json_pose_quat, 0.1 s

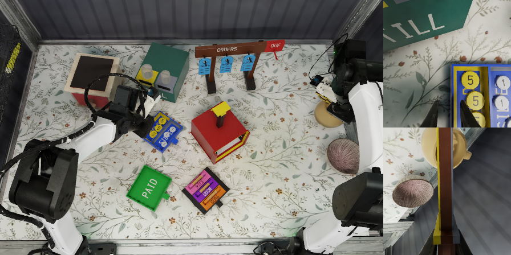R 349 -445 226, 7 -55 -83, 65 -61 46, 18. L 415 133 32, 42 -32 -85, -60 -80 1, 24. Camera 1 2 928, 40 -1 -92, -1 -100 1
{"right": {"position": [0.349, -0.445, 0.226], "rotation": [0.280, 0.896, 0.338, -0.069], "gripper": 0.018}, "left": {"position": [0.415, 0.133, 0.032], "rotation": [0.089, 0.914, -0.302, 0.257], "gripper": 0.024}}

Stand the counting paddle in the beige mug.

{"right": {"position": [0.351, -0.474, 0.229], "rotation": [0.300, 0.867, 0.384, -0.108], "gripper": 0.000}, "left": {"position": [0.411, 0.133, 0.025], "rotation": [0.084, 0.916, -0.305, 0.246]}}
